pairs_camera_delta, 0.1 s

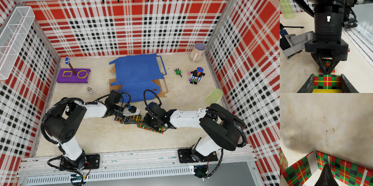R 26 184 890, -51 31 80, 80 52 31, 0. L -8 147 845, 89 40 23, -24 83 -50, 45. Camera 874, 0 -52 -86

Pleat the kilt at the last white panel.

R: position x=+8 y=+9 z=+7 rotation rx=-0.4 ry=+1.8 rz=-1.1 | L: position x=-18 y=-4 z=+11 rotation rx=+2.1 ry=-5.9 rz=+3.1 grip=-15
